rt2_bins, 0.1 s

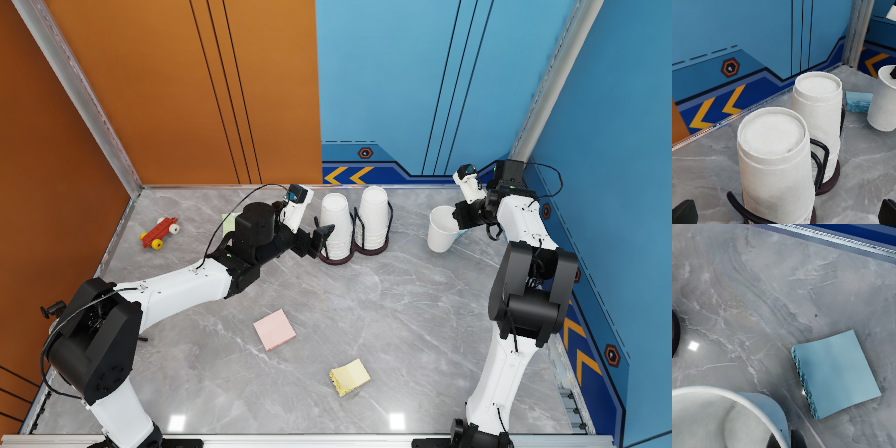R 527 -371 127, 57 28 -77, 35 -93 -8, 6. L 437 -10 219, 73 -62 -27, -65 -76 -1, 93. Camera -129 -60 878, 64 0 -77, 0 -100 0

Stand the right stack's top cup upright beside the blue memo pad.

0 128 128 127 128 128 127 255 130 127 127 129 128 130 0
